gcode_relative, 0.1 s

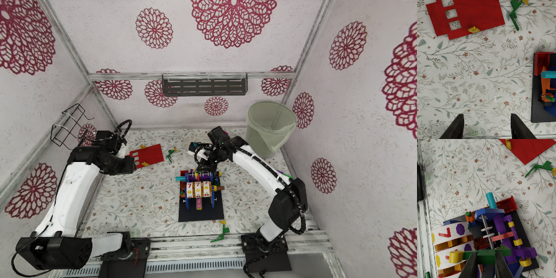R 281 -27 230, 7 63 -78, 95 -28 -14, 19. L 272 287 249, 36 -7 -93, 1 -100 8, 48. Camera -116 -46 884, 65 -3 -76, -4 -100 0

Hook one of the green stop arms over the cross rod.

T1 G91 G1 X0.0 Y0.0 Z0.0 A0.0 B0.0 C0.0 S0.0
T2 G91 G1 X0.6 Y2.5 Z-0.3 A0.7 B-0.2 C-0.2 S48.0
